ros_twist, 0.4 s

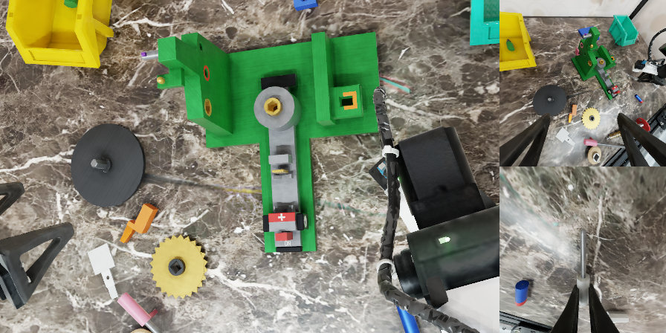R 261 -210 31, -1 -1 -100, 69 -72 0, 14. L 284 205 206, 52 -48 -71, -42 -87 28, 94. Camera 299 -189 692, 7 32 -95, 3 -95 -32

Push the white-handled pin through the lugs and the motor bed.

right_twist: {linear: {x: 0.020, y: 0.023, z: 0.017}, angular: {x: -0.06, y: 0.05, z: 0.55}}
right_gripper: {position: 0.000}
left_twist: {linear: {x: 0.000, y: 0.000, z: 0.000}, angular: {x: 0.00, y: 0.00, z: 0.00}}
left_gripper: {position: 0.094}
